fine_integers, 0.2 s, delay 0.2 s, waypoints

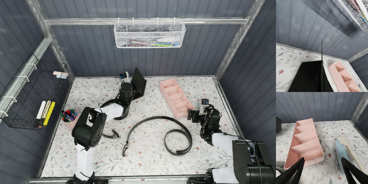R 384 -308 97, 91 3 -42, 1 -100 -4, 94. L 550 62 183, 95 -27 -15, -16 -85 51, 2. Camera -111 44 898, 62 0 -78, -1 -100 -1
38390,-30810,9731,-26122,195,-16681,9380,54967,6225,18335,20348,2738,16244,181

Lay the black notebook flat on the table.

38395,-30812,9741,-26119,196,-16687,9380,54427,3702,16014,19674,3794,16749,0
